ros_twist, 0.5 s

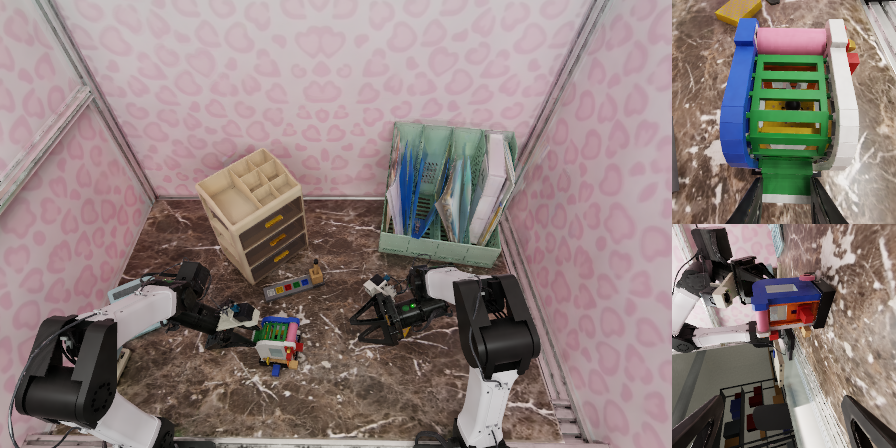R 242 -99 118, -24 95 -22, 0 -23 -97, 95. L 238 152 86, -5 -76 -65, -100 7 0, 36. Camera -103 -57 912, 63 2 -77, 1 -100 -1

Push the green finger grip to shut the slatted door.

right_twist: {linear: {x: 0.000, y: 0.000, z: 0.000}, angular: {x: 0.00, y: 0.00, z: 0.00}}
right_gripper: {position: 0.096}
left_twist: {linear: {x: 0.001, y: 0.000, z: 0.001}, angular: {x: 0.00, y: -0.01, z: 0.00}}
left_gripper: {position: 0.051}
